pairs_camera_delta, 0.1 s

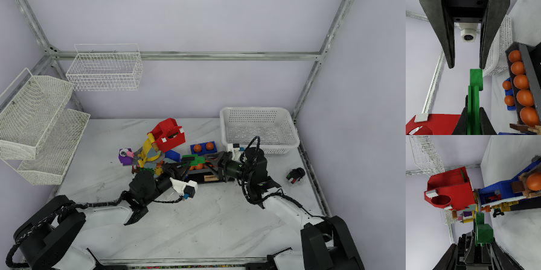R 15 93 799, -87 -24 43, 11 76 65, 39. L -56 109 807, 72 -49 49, 11 77 62, 12. Camera 891, 1 -65 -76

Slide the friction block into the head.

R: position x=+5 y=+1 z=+8 rotation rx=-0.6 ry=+1.8 rz=+1.0 grip=+1 | L: position x=-6 y=-8 z=+1 rotation rx=+0.5 ry=-0.9 rz=-2.0 grip=-12
